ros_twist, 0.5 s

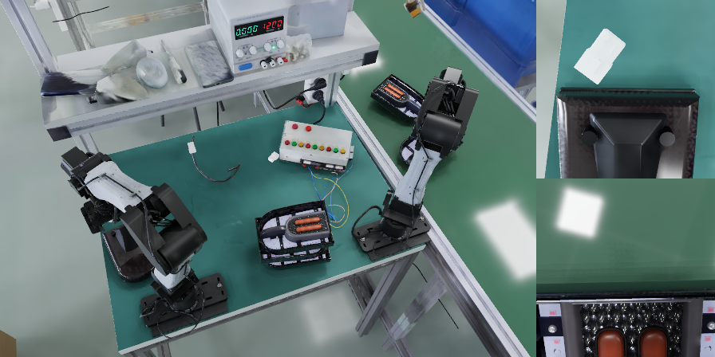R 218 -541 58, 12 -37 -92, -97 -26 -3, 78. L 214 381 103, 18 4 -98, 20 -98 0, 78. Camera -425 224 1031, 55 -20 -81, -34 -94 0

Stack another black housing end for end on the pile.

right_twist: {linear: {x: -0.001, y: -0.001, z: 0.000}, angular: {x: 0.00, y: 0.00, z: 0.00}}
right_gripper: {position: 0.078}
left_twist: {linear: {x: 0.000, y: 0.000, z: 0.000}, angular: {x: 0.00, y: 0.00, z: 0.00}}
left_gripper: {position: 0.079}
